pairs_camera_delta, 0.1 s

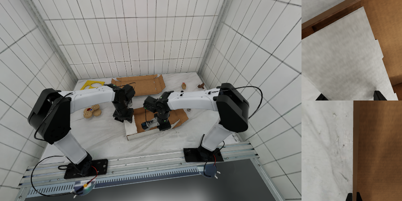R 63 163 689, 1 65 76, -27 -73 63, 2. L -144 123 703, 10 68 73, 98 6 -18, 49. Camera 675, 0 -66 -75

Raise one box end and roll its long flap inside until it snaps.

R: position x=-3 y=-3 z=+3 rotation rx=+1.0 ry=+0.1 rz=+0.2 grip=-2 | L: position x=+4 y=+9 z=+2 rotation rx=+0.5 ry=-13.2 rz=-8.3 grip=-1
